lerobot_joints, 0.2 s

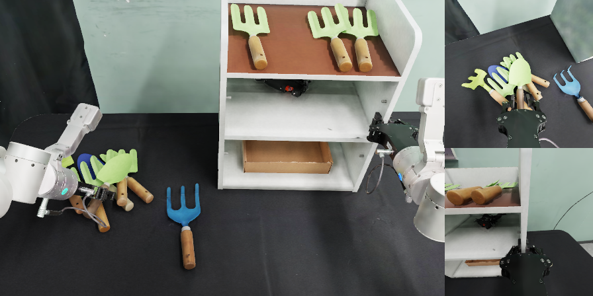R joints 11 13 -27 -111 24 33 -38, 553 -149 216, 98 -5 -21, -5 -100 0, 11. L joints -79 70 104 -78 -79 30 -10, 515 422 50, 52 -17 -84, -32 -95 0, 34. Camera 0 197 719, 69 -5 -72, -4 -100 3
{"right_j1.pos": 11.2, "right_j2.pos": 12.9, "right_j3.pos": -26.9, "right_j4.pos": -111.2, "right_j5.pos": 23.6, "right_j6.pos": 32.9, "right_j7.pos": -37.6, "right_grip.pos": 16, "left_j1.pos": -79.2, "left_j2.pos": 70.1, "left_j3.pos": 103.6, "left_j4.pos": -78.2, "left_j5.pos": -79.4, "left_j6.pos": 29.8, "left_j7.pos": -10.2, "left_grip.pos": 49}

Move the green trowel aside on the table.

{"right_j1.pos": 11.2, "right_j2.pos": 12.9, "right_j3.pos": -26.9, "right_j4.pos": -111.2, "right_j5.pos": 23.6, "right_j6.pos": 32.9, "right_j7.pos": -37.6, "right_grip.pos": 0, "left_j1.pos": -78.3, "left_j2.pos": 69.0, "left_j3.pos": 103.9, "left_j4.pos": -76.9, "left_j5.pos": -79.7, "left_j6.pos": 28.7, "left_j7.pos": -10.3, "left_grip.pos": 51}
